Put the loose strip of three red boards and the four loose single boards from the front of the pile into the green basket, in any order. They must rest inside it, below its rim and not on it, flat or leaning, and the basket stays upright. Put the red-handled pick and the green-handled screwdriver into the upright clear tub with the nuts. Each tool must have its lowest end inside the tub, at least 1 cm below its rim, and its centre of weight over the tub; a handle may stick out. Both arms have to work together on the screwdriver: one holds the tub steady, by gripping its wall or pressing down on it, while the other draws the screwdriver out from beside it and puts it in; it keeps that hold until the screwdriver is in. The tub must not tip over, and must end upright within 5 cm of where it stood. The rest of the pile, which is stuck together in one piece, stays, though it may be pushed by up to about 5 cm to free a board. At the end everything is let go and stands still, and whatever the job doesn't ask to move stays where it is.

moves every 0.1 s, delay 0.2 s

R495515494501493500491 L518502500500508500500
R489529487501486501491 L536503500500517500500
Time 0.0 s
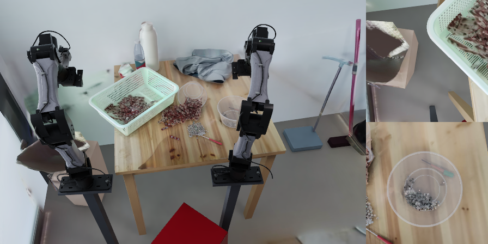C548 R564695485497587549600502504092 L387692474501588548600498503092

R482545479503478501482 L558512500500528500500
R477546477507472502487 L568518499501534500500
R474547479510467502481 L573525498503538500500
R473548482511465503487 L573527499505540499500
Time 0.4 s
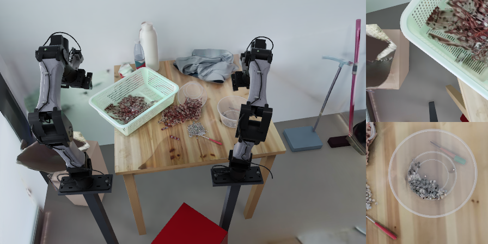C548 R561709479491590543599503515075 L399696474509589544599497485092

R472549484511463503480 L573528501506541498500
R471549483512463503487 L574527504506541497500
R471549483512462504484 L575527505506542496460
R473550484512463504490 L577530506505542496460
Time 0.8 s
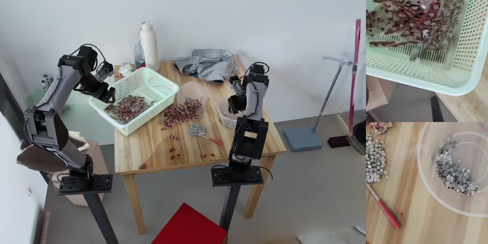C548 R554729470475589539590506543050 L422708472525591534585497447092

R475552487512463504490 L578536506503542496460
R477553488512463504495 L578537505503543496480
R481544493512468504500 L578536504503543495489
R485535498511473505500 L579535502503544494500
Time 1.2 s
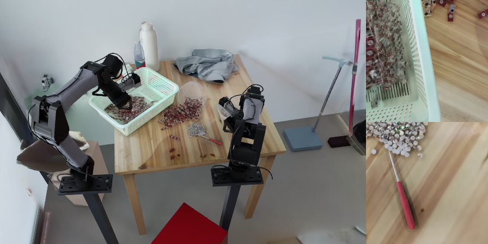C548 R547750462461587531570507571035 L445720472537590521556497417039

R490518503510481504500 L577535500503544494500
R493505505509488504500 L576532501503545493500
R494496505507493504500 L566534503504545492500
R493495502505496504500 L555540502503545492500
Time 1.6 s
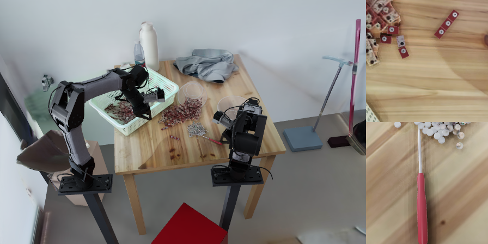C548 R544762460453585524552505586034 L466736471541591502517494402033

R493496499502497505500 L535542498502540493500
R493496498501498505500 L523539496501536493500
R494497497500499504500 L515520495501525493500
R495498497 L513504497501517493500
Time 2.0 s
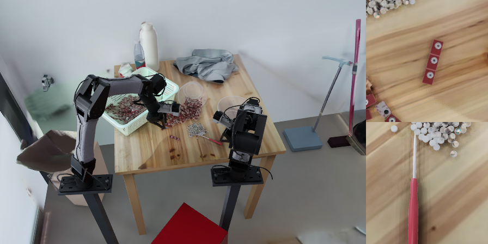C548 R543762462452583527548500588034 L479752471540590485479494403033

R497499497 L512493498500510493500
R498500497 L511492498499507494500
R499501497 L509494497498505495500
R499501497 L507496496498504496500
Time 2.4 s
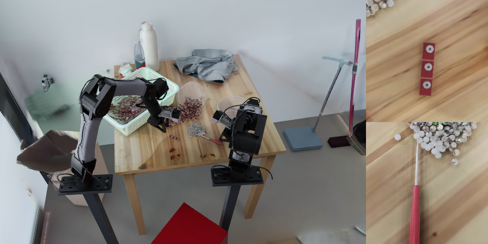C548 R542761462449582527547500588034 L480757471540590481464497407033

R499501497 L506497496498503497500
R500500498 L503499497
R500500498 L502500498
R500501498 L500501498
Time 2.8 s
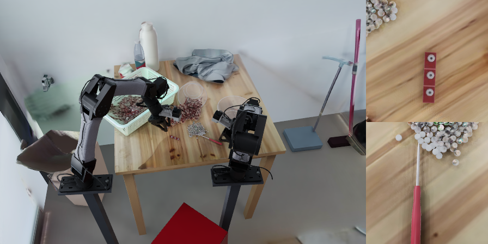C548 R542761462449582527547500588034 L482755471543588480461498408033

L499501498
L499500498
L499501498
hold
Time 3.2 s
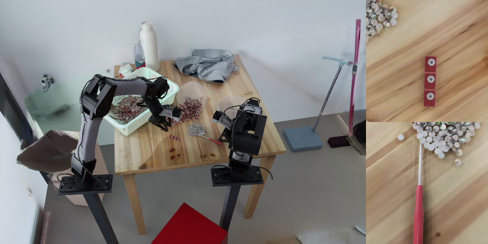C548 R542761461449582527547501588034 L483755471544587479460498408033

L499501498
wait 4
R491509501 L506507496
R482517502500502500500 L513513494499501501500
R482522505 L519520491499502501500
R489520513504504498500 L523524493500502501500
R499510520506505497500 L521520499
R502505520507504497500 L518516504503499498500
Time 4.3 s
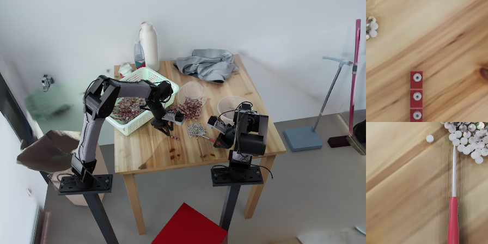C548 R536766457446582520545508589034 L485758467541588475457495410033

R505502515505504497500 L512508509504498497500
R504502511504502497500 L508503510504497497500
R504503507503501497500 L505501509503497498500
R503503507503501497500 L503501507503497499500
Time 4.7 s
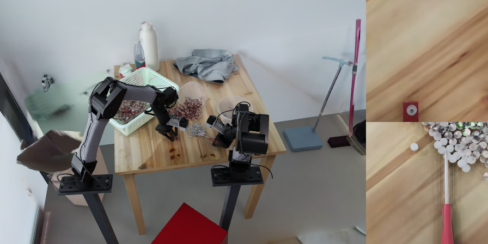C548 R535768460447581525549505587034 L490764464540588474455494411033

R503502506502500497500 L502502506502498499500
R502501504 L502502506
R501500504 L501502505
R500498503 L499502503
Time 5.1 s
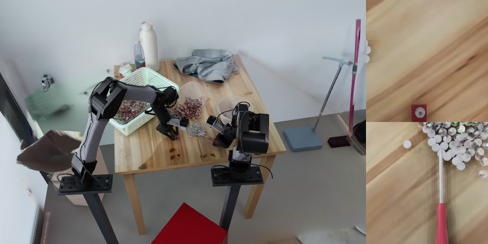C548 R536769461449582526550503587034 L491764465542587475456495410033

R500498503 L498502502
R500498502 L498503501
R500498501 L497503500
R500498501 L497502500
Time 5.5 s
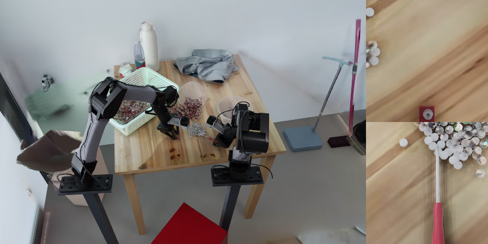C548 R536769462450582527550502587034 L492764466543587477457497410033

R500498501 L497502499
R500498501 L498501499
R500498501 L499501499
R500498501
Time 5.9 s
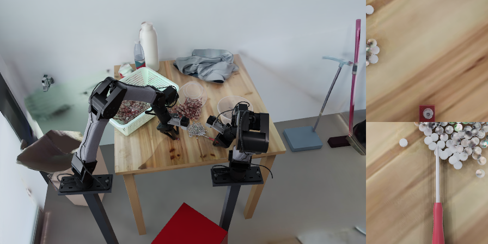C548 R536769462450582527550502587034 L491764466542588477457497410033

R500498501
R500498501
R500498501
R500503501 L500506500
R500508502 L499511499
R500508501500500500486 L499511499500500500489
R499508500500500500486 L499507499500500500489
R499506499501500500483 L500504500500500500487
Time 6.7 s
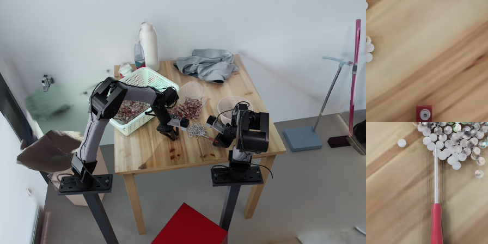C548 R536770462450582527550502587031 L491766466542588477457497410031

R499506498500500500490 L499504499500500501492
R499506496499500501491 L498504499499500501490
R499507495 L498505499499500501494
R499507494499500501492 L498504499
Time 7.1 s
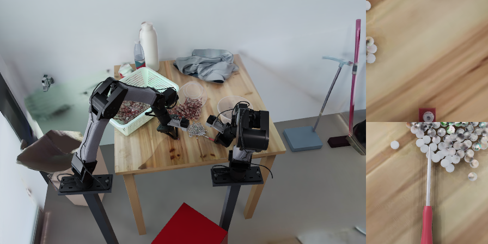C548 R536770463450582528550500587010 L491766467543587477457498410014

R499507493498500500493 L498504498
R499500493498500500493 L498497499
R500494492497500500493 L497490500
R500485492497500500493 L492477502499500501489
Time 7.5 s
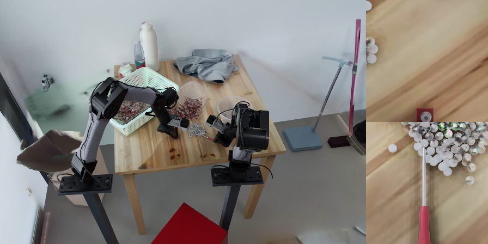C548 R536770464449581530549499587008 L491766467543587478457498410011

R500475494 L487464504499500501489
R501477497 L488465505500500501491
R501483499 L494466507502501498491
R500492496 L499468507504501497491
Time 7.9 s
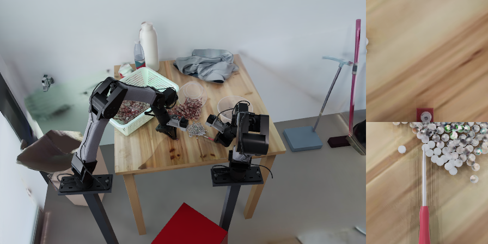C548 R536767463449581529549500587008 L489766466540588475458494410011

R500495497 L502469507505502496491
R501494499 L504469508505502495491
R501494500 L505468509505502495491
R501494501 L504471508505501495491
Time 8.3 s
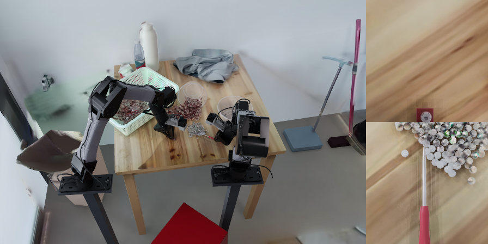C548 R536765462449581528549501587008 L487765466538589473458491410011

R501494502 L502477505504500496491
R501497502 L501488502502500498491
hold
L500504499
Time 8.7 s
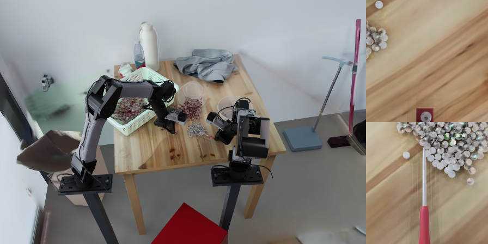C548 R536764462449582528549501587008 L488758468541588477457497410011

L500505499
L500504500
L500504500
L501504500
L501504500
L500504500
L500504500
L500504500
R502485503498505498493 L499488504499496499491
R504469505496510496493 L498472507499491498491
R509449510492518494494 L495450515500484497491
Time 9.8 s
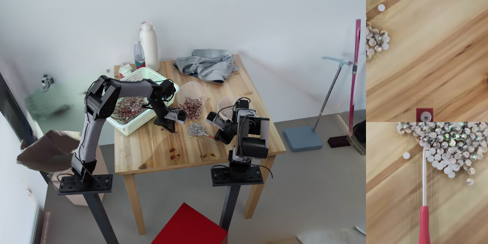C548 R536763462449582528550501587008 L488757468542588477457497410010

R512440510488523493494 L493431520500479496491
R524450516483529492493 L488422533501474494491
R533463522479533492493 L483424543501472494491
R543486530477533492493 L475446553499471495491
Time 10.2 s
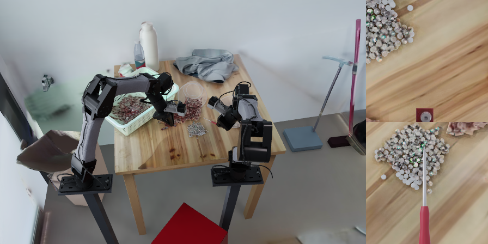C548 R539744470458584535561497579008 L488747474546587483468498405010

R549501537478533492493 L471467558497472496491
R550518538481533490494 L471486561496474497491
R547527538484532489493 L473501564495476497491
R536544529486530490494 L477520562494476497491
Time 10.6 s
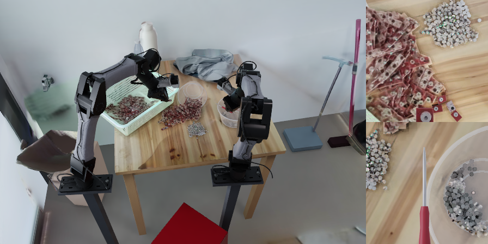C548 R551738483474592528581505558008 L481727494556583501496504400010

R530556522489529490494 L478530560494474496491
R521551515494523491493 L484545549496474495491
R514546510498517493494 L491554546501474494491
R509530505500511495494 L496564537503475494491
